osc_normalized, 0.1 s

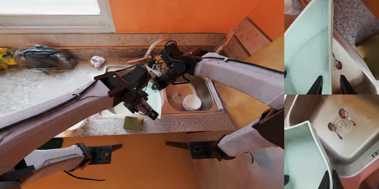R 321 -29 298, 7 46 -89, 62 -72 -32, 6. L 222 42 297, 9 -34 -94, -70 65 -30, 31. Camera 62 56 741, 44 -4 -90, -4 -100 2

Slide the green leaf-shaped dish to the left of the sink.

[0.000, 0.000, 0.000, 0.000, 0.000, 0.000, 1.00, 0.005, -0.001, -0.006, 0.005, -0.002, 0.005, 0.35]
